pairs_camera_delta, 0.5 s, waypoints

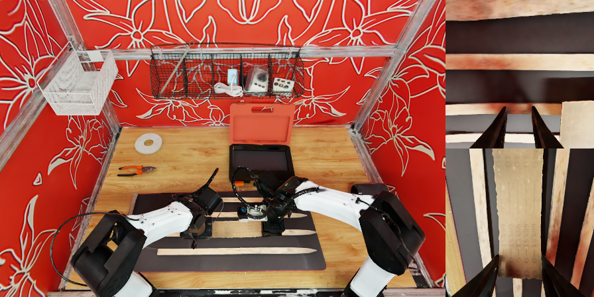R 142 264 856, -21 64 74, 2 -75 66, 58. L -85 292 874, -1 49 87, 100 1 1, 37. Camera 875, -1 -65 -76

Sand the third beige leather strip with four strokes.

R: position x=-5 y=-1 z=-1 rotation rx=+0.5 ry=-1.2 rz=-0.2 grip=-16 | L: position x=+0 y=+0 z=+0 grip=+1
